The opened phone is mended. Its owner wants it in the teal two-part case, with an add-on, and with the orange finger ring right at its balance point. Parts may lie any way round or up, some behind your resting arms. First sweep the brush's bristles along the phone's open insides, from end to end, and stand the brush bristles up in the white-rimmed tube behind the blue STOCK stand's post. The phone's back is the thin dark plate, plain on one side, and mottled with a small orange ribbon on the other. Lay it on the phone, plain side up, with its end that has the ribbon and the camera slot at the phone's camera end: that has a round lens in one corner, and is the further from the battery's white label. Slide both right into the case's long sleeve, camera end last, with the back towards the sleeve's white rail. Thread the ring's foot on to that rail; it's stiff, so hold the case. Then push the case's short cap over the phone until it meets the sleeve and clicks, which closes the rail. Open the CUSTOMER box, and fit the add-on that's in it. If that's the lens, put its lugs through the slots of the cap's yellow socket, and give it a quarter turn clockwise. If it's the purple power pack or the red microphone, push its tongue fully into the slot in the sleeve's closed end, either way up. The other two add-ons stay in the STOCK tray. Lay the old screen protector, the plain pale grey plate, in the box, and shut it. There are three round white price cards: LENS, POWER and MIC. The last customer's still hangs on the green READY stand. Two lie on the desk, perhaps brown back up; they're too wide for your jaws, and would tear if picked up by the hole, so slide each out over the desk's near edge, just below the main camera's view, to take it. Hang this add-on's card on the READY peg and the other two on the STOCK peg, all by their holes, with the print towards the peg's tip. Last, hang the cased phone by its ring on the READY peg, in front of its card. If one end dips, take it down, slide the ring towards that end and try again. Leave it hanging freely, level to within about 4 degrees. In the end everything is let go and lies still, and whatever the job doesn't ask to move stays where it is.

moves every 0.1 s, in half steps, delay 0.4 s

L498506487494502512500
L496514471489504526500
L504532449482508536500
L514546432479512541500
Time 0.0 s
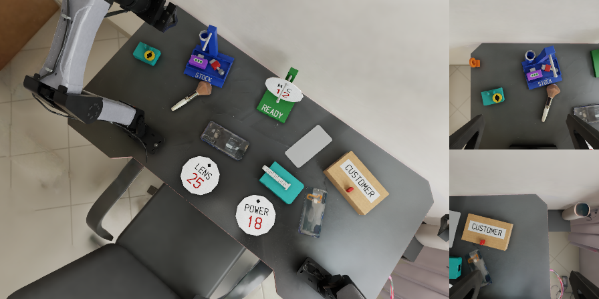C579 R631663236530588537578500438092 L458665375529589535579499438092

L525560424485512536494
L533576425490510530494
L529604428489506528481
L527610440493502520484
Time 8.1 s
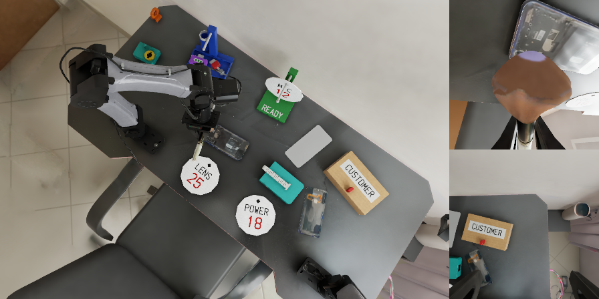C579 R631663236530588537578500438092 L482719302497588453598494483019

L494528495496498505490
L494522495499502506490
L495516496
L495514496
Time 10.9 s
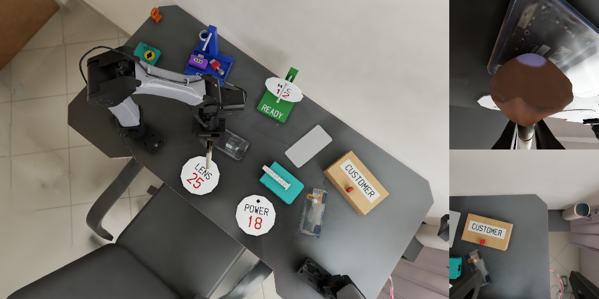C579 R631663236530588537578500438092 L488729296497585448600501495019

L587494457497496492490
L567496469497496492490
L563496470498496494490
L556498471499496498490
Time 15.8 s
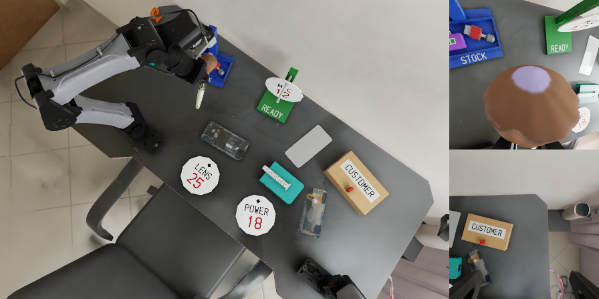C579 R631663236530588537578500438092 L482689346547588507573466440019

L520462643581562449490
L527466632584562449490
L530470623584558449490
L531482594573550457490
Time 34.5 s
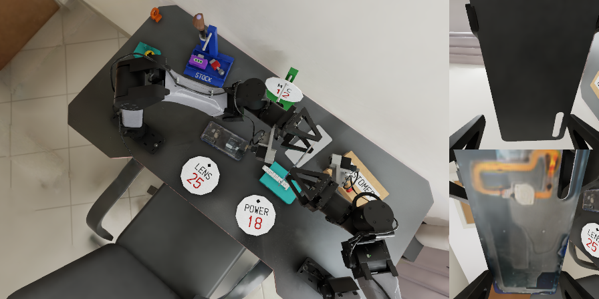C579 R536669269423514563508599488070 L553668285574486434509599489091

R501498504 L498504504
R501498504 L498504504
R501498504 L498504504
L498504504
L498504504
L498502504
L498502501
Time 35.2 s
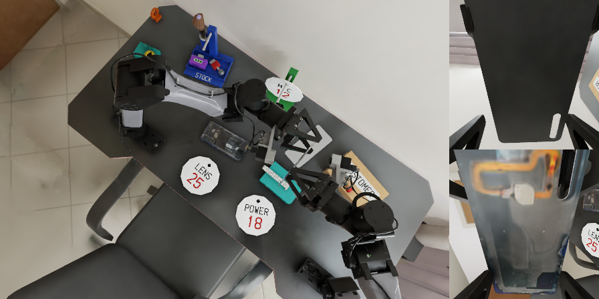C579 R536668269423514563508599488070 L553668285574487434509599489091

L497504500
L496502498
L496502498
L499502498
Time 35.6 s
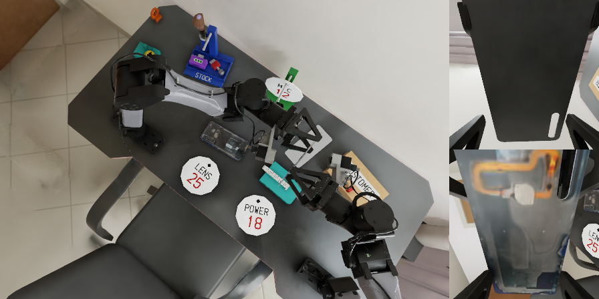C579 R536668269423514563508599488070 L553668285575487435509599490091

hold
hold
hold
L499498498500500500461
L500498500500500500461
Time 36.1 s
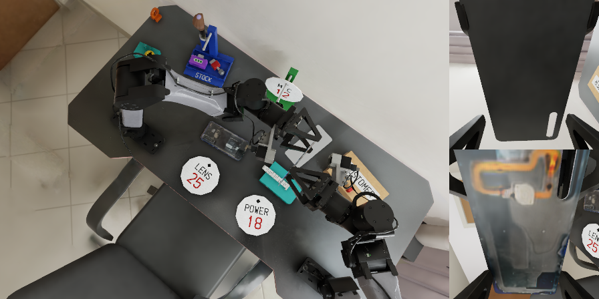C579 R536668269423514563508599488070 L553668285575487435508599490091

L499498498500500500479
L499498498499500498485
L499498498499500498485
L499498498499500498485
hold
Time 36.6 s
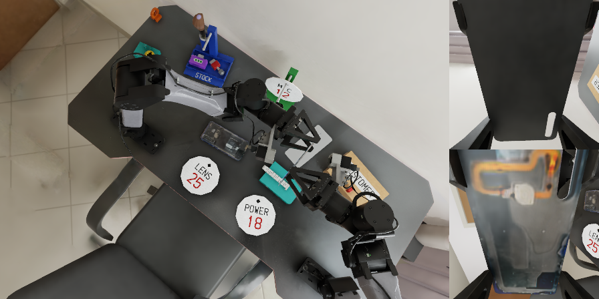C579 R536668269423514563508599489070 L553669285575487435508599489069

hold
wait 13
L500496500
L500496500
hold
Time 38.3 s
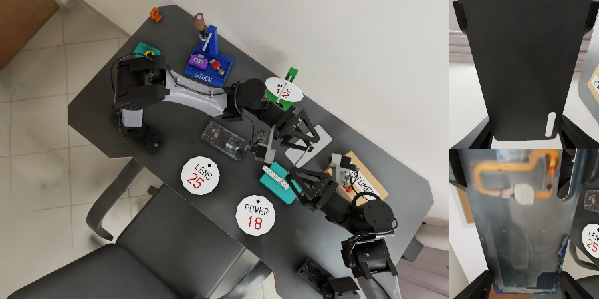C579 R536668269423514563508599488070 L553669286575487435508599489069

L500496500
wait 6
R500500497500500500523
R500500497500500500523
R500500497500500500517
L501504502
L503506500
L503508500
R522504469496494501500 L494524509498488521490
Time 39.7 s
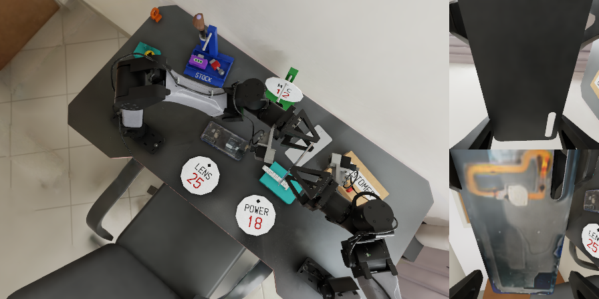C579 R536668269423514563508599488091 L553668286574485435510599489069

R541510441490490500500 L484542519495478539490
R553502435496488495500 L466560531493464560490
R546502438503486488500 L449556536492456569490
R525528464515478466500 L432556539491450572490
R514542485530472447500 L420574543492446576490
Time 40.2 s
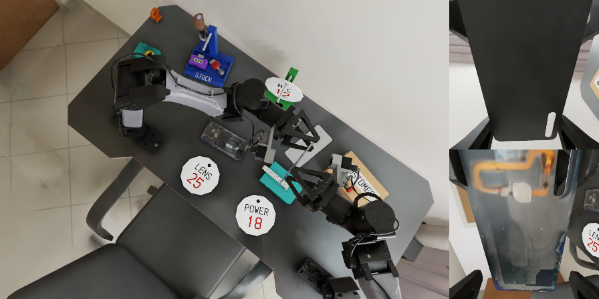C579 R540666267424513564507599489092 L553671287577490437504599489069

R506550495549466433500 L407598550494444582490
R510562500561466424500 L400612553495444586490
R518594501563468417500 L388618557493444588490
R524614505565470411500 L378620557493444588490
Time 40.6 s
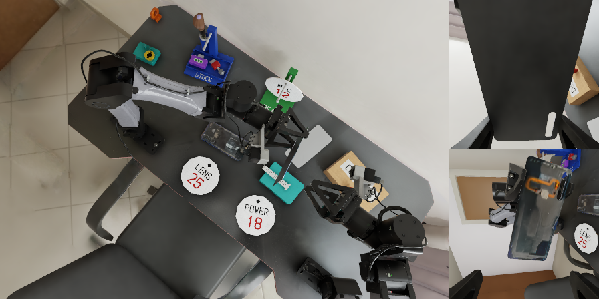C579 R547665261423516562520598499092 L544676291588512454477596482069

R523630510573470410500 L371612555492444586490
R525646516577470409500 L370600553491442584490
R522660513572472416500 L365608554492442589490
R521654514569474423500 L364612552491440592490
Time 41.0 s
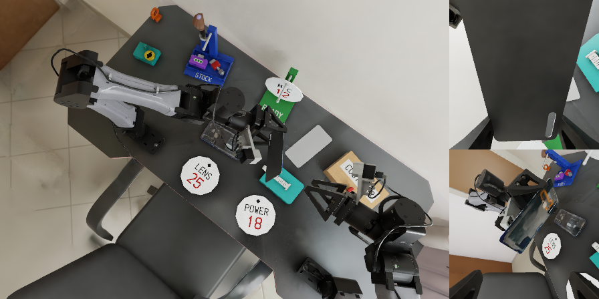C579 R549672262423526559549583527092 L533687296587540473453583471069

R514640512562476433500 L365602554489438591490
R510628510555478443500 L370598553489434591490
R503614508547480452500 L379590542485438589490
R501604504540482460500 L387580533481442584490
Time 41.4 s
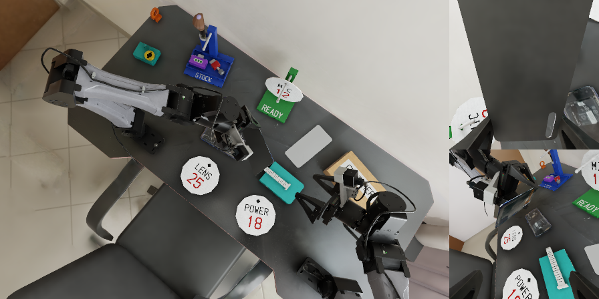C579 R552695263428538558570540560092 L513705304565576493432553448069

R498592501533484468500 L408560524483450573490
R496586495526486475500 L425548514483456563490
R495572494518488481500 L451544505485468544490
R494560489512490489500 L463546501489478528490
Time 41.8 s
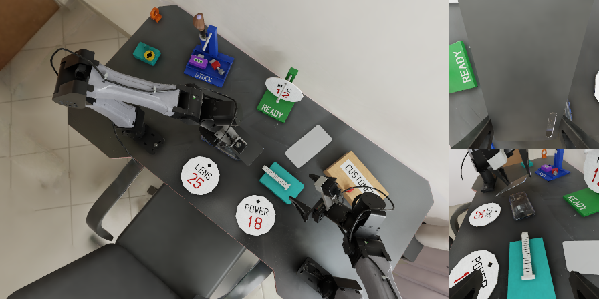C579 R554712264432542560570513570092 L500719309534594501434524428069

R492552486505492494500 L465542497493490520490
R490554477497494500500 L465542497496496518490
R492542476496496501500 L468528497499502516490
R493524478497496502500 L473512498502506513490
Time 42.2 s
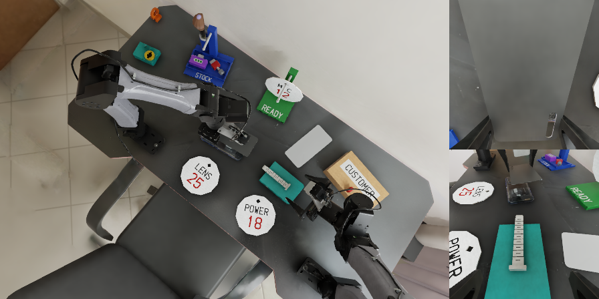C579 R554725264434544561567497574092 L494729313508600500449504414069

R493514480 L479504498502506509490
R492516479495496504500 L478502501502504509490
R490518477494496502500 L480502500502504509490
R492520476492496503500 L478502501502504509490
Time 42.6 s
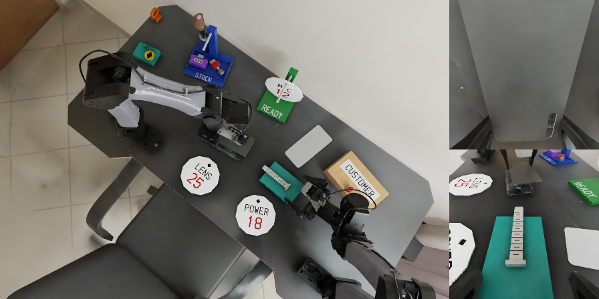C579 R554729264434544561566496575092 L492733313504600500450502413069

R492520476492496503500 L478502501502504509490
R491520474492496503500 L480502500502504509490
R492518479492496503500 L483502500502504509490
R494512485494496502500 L483502500500504507490
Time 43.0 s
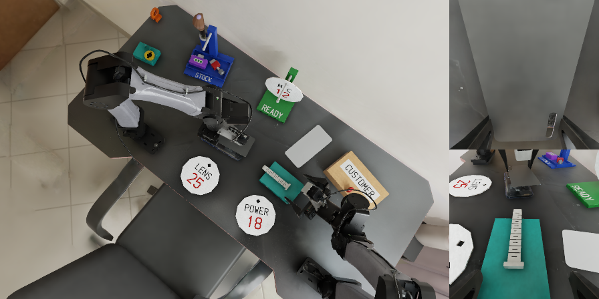C579 R554728265434543562566495575092 L492733313504600500450502413069

R494506492 L483502500500504507490
R495504494 L483502500500504507490
R495504494 L486502501502502506490
R498504494 L490502500
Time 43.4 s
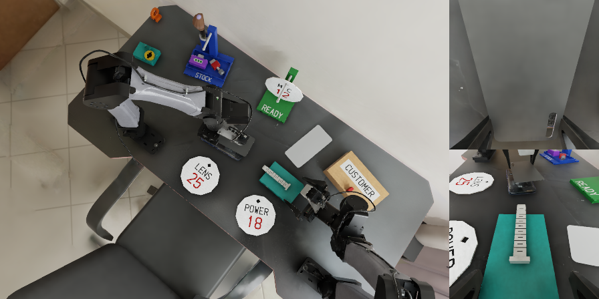C579 R554730262434544560566497575092 L492733313503600500450502413069

R499504496 L493502500
R499504496 L496502501
R500504497
R500504497
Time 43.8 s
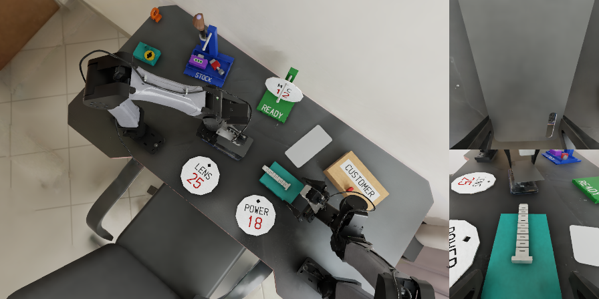C579 R553730262433544560565497576092 L490733313501600500449501414069

R500504497
hold
hold
hold
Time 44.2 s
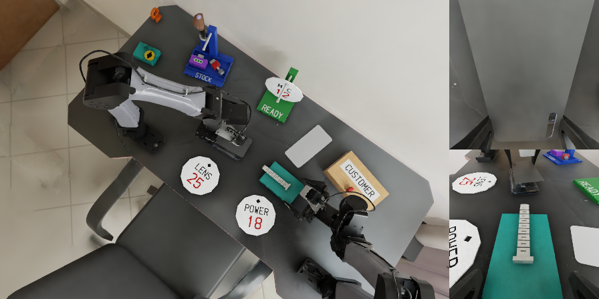C579 R553731262433544559565497576092 L490733313500600501449501414069

hold
L498506497498500501490
L492514493
L491518492
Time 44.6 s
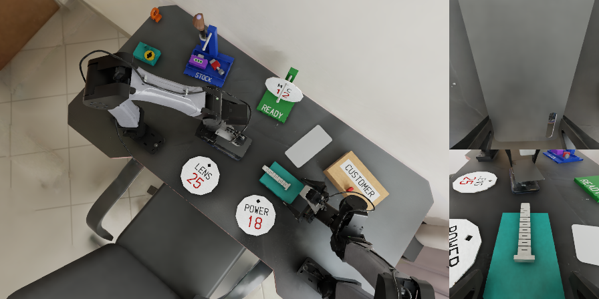C579 R553731262433545559565498576092 L490733313500600501449501414069

L496518491497502500490
L508512494
L516510495496500495490
L518508494498500494490
L518508494498500494490
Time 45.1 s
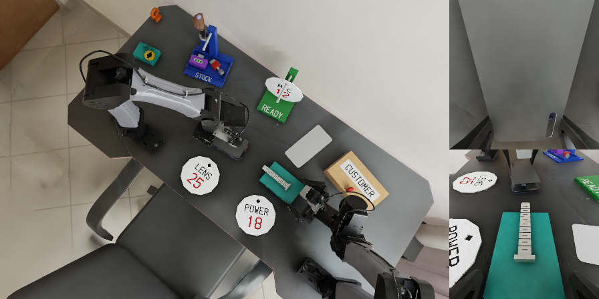C579 R553731261432545559565498576092 L486735312497600501448499414069

L518504494497500492490
L519504496497498492490
L518504497497498492490
L518502497497498492490
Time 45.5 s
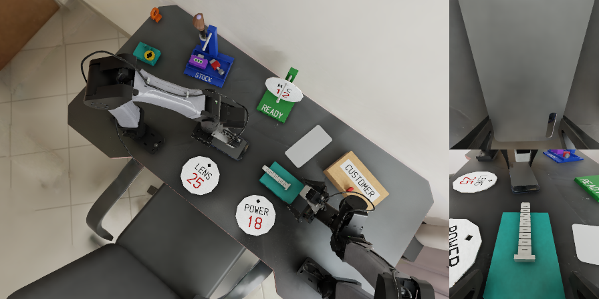C579 R553731261432545559565498576092 L485736312495600501448498415069

L515502496496498495490
L510502497
L506502498
L505498496
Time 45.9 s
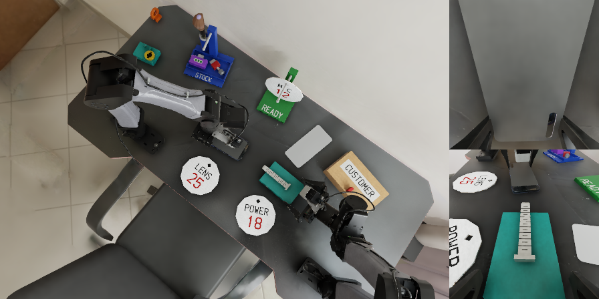C579 R553731261432545559565498576092 L487736312497600501448499415069

L504498495
L502498496
hold
hold
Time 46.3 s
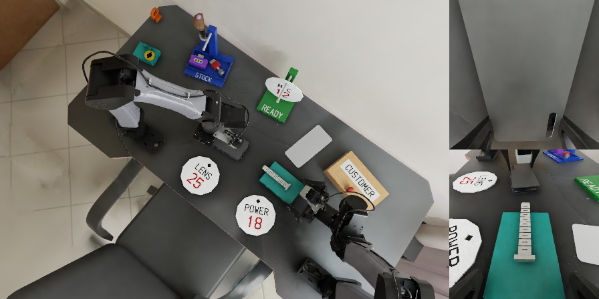C579 R553731261432545559565498576092 L487737312498600501448499415069

hold
hold
hold
hold
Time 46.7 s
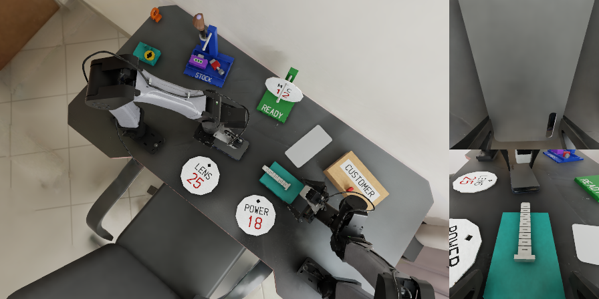C579 R553731261432545559565498576092 L487737311498600499448498415069

L503498500502500499524
L503496500502500499524
L501496502502500499518
L501496502
L501496502
L501496502
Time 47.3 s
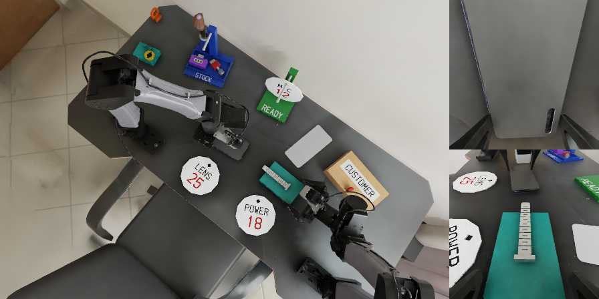C579 R553731261432545559565498576092 L487737311498600499448498415082

L501496502
L501496502
L501496502
L501496502
L501496502
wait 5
R498508497497500502500
R498516494494500502500
R499520496492500503500 L502504503501500494500
R500514500 L505512506500498490500
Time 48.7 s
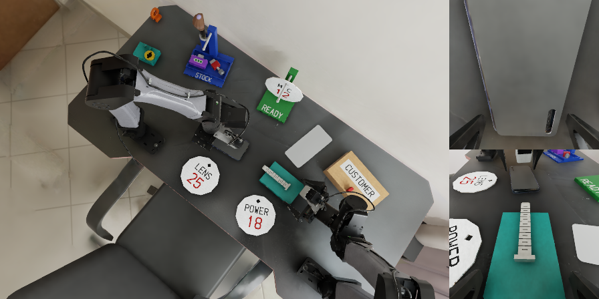C579 R553731261432545559565498576092 L488737311498600500448499414091

R500514507 L499518506500498493500
R498514511509500498500 L494526505
R498506511510500500500 L490522503500500500500
R501494512512500499500 L492518503
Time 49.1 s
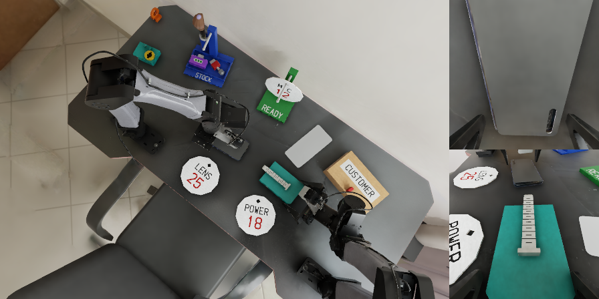C579 R553734260432547556565503576092 L488737312499600500448500414091

R502492509507500500500 L492514503
R502492509507500500500 L492514503
R502492509507500500500 L492514503
R500492507 L492514503
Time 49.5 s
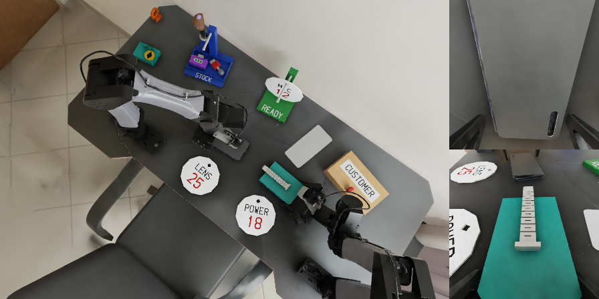C579 R553738260432547556565502576092 L488738312501600500448501414091

R499494506 L492516503
R500496503 L494512502
L498508501
hold
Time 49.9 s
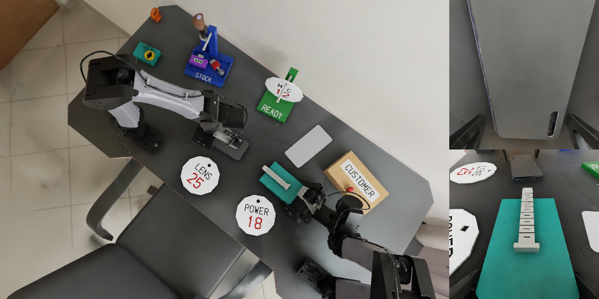C579 R553737260432546557565501576092 L488738312501600500448501414091

hold
hold
R499500498498500501474 L497502502500500503476
R499500498498500501474 L497502502500500503476
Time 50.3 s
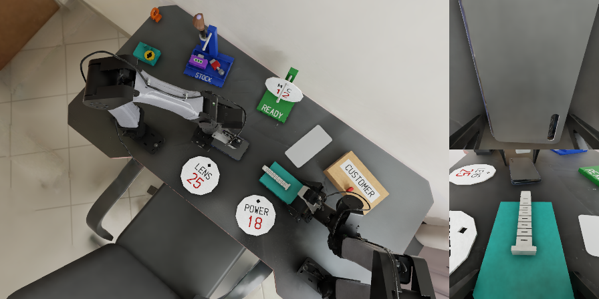C579 R553737261432545558565499576092 L487739312501600500448501414091

R500500500498500501484 L498502501500500503487
R500500500498500501484 L498502501501500502493
R500500500498500501484 L500502500501500502493
L500502500501500502493
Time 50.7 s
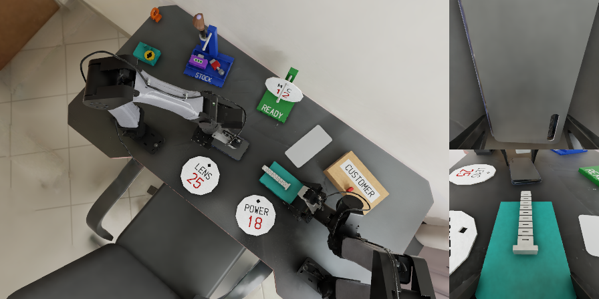C579 R553737261432545558565499576082 L487739312501600500448500414078

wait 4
L497468500
L495434496500502503490
L509428488501510504490
L527428480498516501490
L557448469498524497490
L573470457498530497490
L577502457498528497490
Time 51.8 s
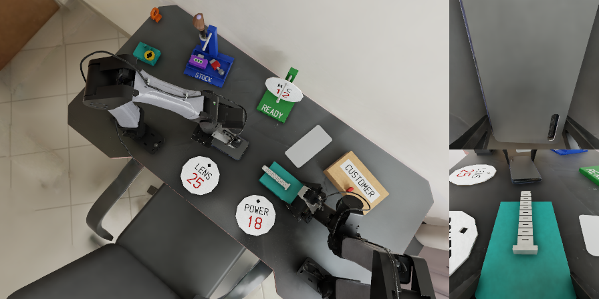C579 R553737261432545558565500576082 L487737312499600501448500414076

L575520461497526492490
L556520468497520492490
L551514471497516490490
L542504473497508490490
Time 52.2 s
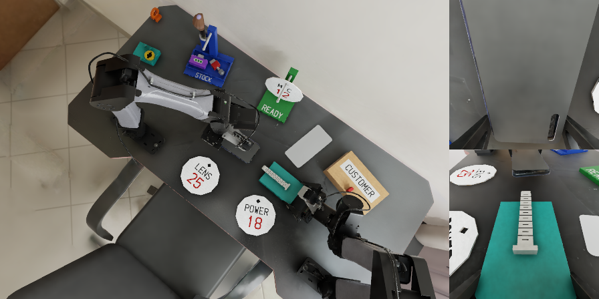C579 R553737261432545558565500576082 L497731309502600501441502419076

L536500475497504492490
L524498482498500494490
L514498489498500497490
L510496490
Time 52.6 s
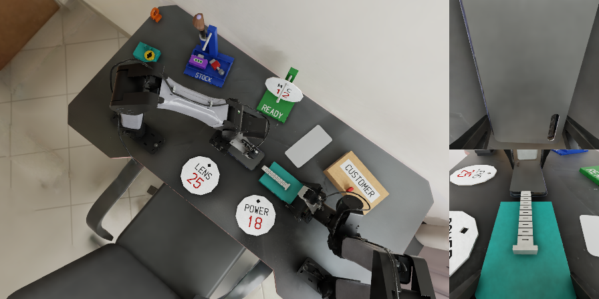C579 R553737261432545558565500576082 L502737306499600501435500424076

L510494490
L510494490
L508496491
L510494490
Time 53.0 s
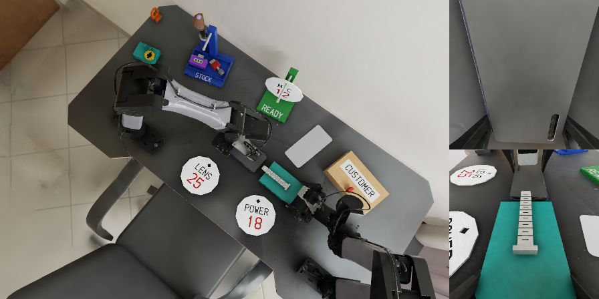C579 R553737261432545558564500576082 L504739305500600501435501424076

L510494490
L508494491
L508494491
L507496492
L508494494
L506496495
L503496498
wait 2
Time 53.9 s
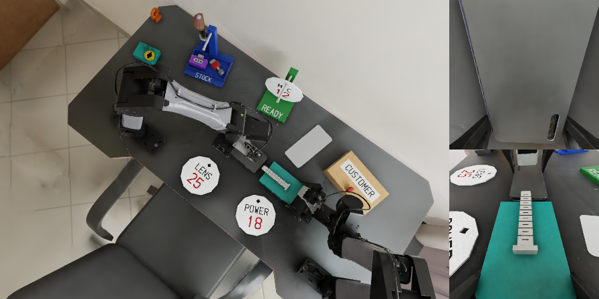C579 R553737261432545558564500576082 L504738305500600501435501424076

hold
L499500488494500499490
L500500480491498502490
L501500474490498503490
L500500473490498503490
L503500478494498502490
L502502483
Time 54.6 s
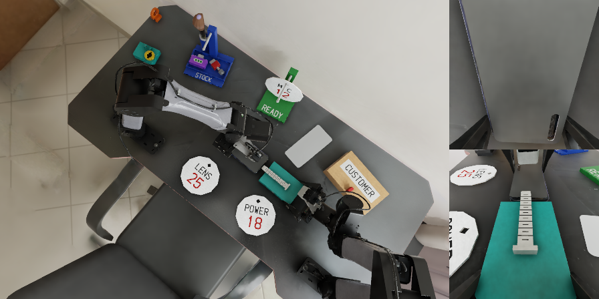C579 R553737261432545558564500576082 L505738304500600500435500424076

L505502494500498500490
L506502501504500499490
L504502505
L504502505
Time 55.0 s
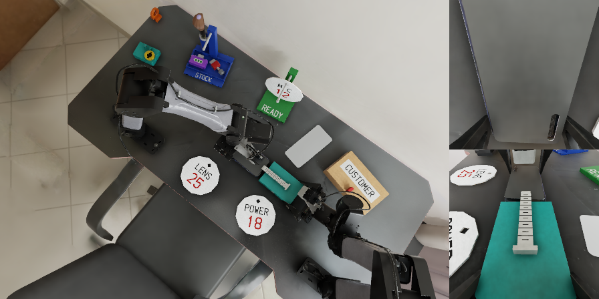C579 R553737261432545558564500576082 L506738301501600497435498424076

L502502506
L502500506
L502500506
L502500506
L501502504
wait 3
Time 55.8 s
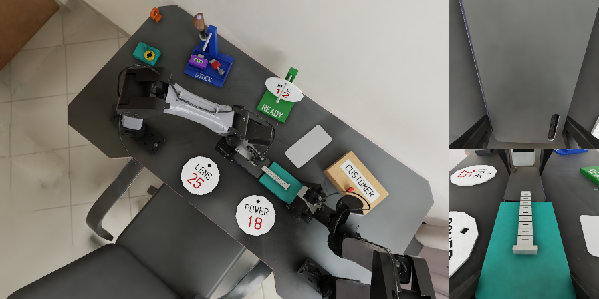C579 R553737261432545558564500576082 L507738300501600498435499424076

hold
L502500496
L502500493500500503490
L507500490
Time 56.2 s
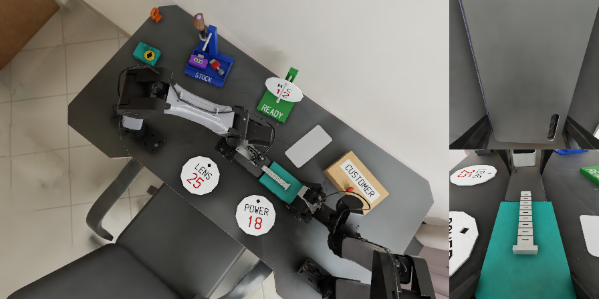C579 R553737261432545558564500576082 L507738301501600499435500424076

L509498488
L502498493
L500498493
L498500494499498506490
L495500494499498506490
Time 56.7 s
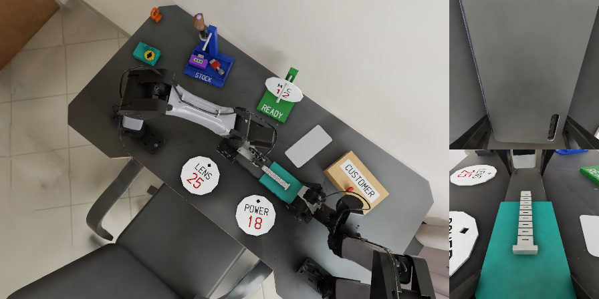C579 R553737261432545558564500576082 L509738299502600499435501424076

L497500492499498506490
L500498493
L501498492
L501498494498498504490
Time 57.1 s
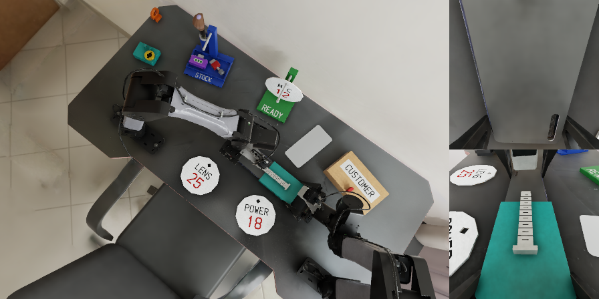C579 R553737261432545558565500576082 L511738298503600499435501424076

L499498498
L494498499
L493500500
L493498500
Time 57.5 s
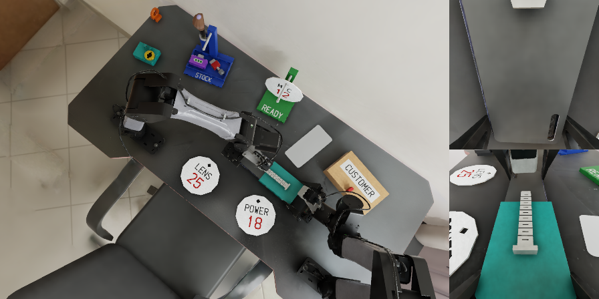C579 R553737261432545558565500576082 L512738297503600499434501424076

L493498500
L493498500
L493500500
L493500500
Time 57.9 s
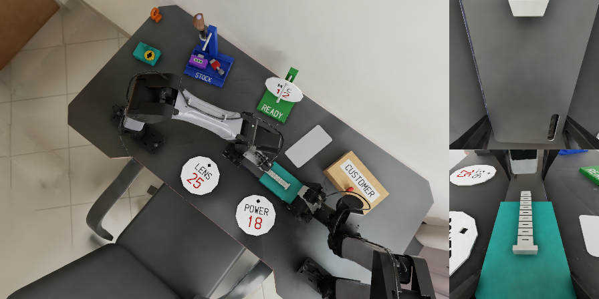C579 R553737261432545558565500576082 L513738296503600499434501425076

L493500500
L493500500
L494500499
L496500498
hold
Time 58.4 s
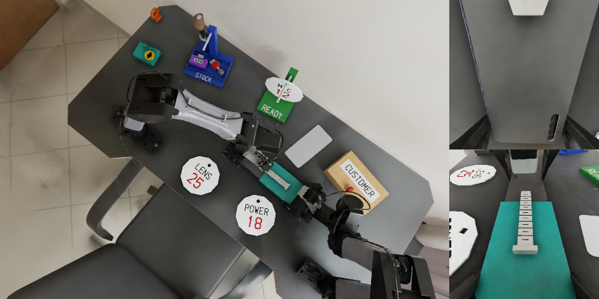C579 R553737261432545558565500576082 L513738296502600499435500424076

hold
hold
hold
L510500487
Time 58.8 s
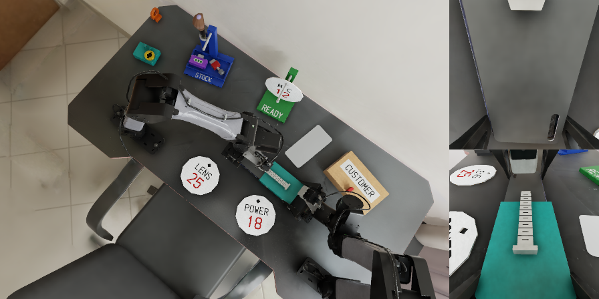C579 R553737261432545558565500576082 L512738296501600498435499424076

L522502476
L536502468
L539502463
L538502461
L537502462
L533502465
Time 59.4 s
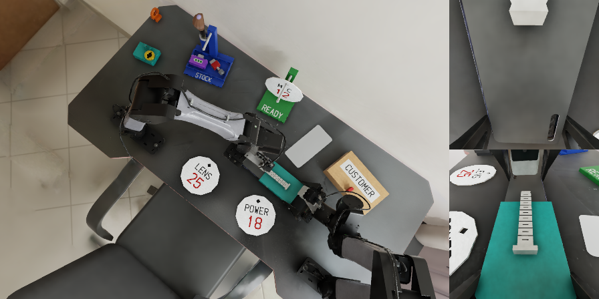C579 R553737261432545558565500576082 L515738294501600498435499424076

L533502465
L535502466
L536502465
L540500467500498493490
